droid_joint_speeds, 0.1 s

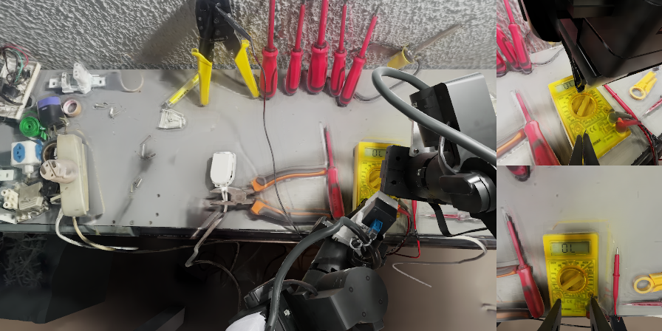R joints 21 112 86 -52 2 25, 391 -166 75, 20 6 -98, -7 -99 -7, 26. L joints -60 125 65 33 -26 -14, 342 -124 54, 79 -46 -41, -50 -87 1, 0. Camera 276 23 609, 21 7 -98, 8 -100 -5

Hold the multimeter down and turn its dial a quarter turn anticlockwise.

[0.02, 0.08, 0.09, -0.07, -0.01, 0.25, 0.71, 0.00, 0.00, 0.01, 0.00, 0.00, 0.00, 1.00]
